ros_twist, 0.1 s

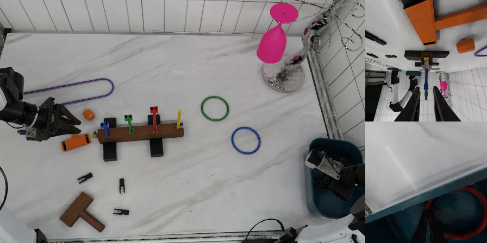R 184 -456 24, 7 30 -95, 81 -57 -12, 6. L 331 247 107, 3 -73 -68, 100 8 -4, 23. Camera 0 11 849, 42 -7 -90, -3 -100 6

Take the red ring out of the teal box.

right_twist: {linear: {x: 0.001, y: 0.001, z: 0.095}, angular: {x: 0.00, y: 0.00, z: 0.00}}
right_gripper: {position: 0.000}
left_twist: {linear: {x: 0.000, y: 0.000, z: 0.000}, angular: {x: 0.00, y: 0.00, z: 0.00}}
left_gripper: {position: 0.023}
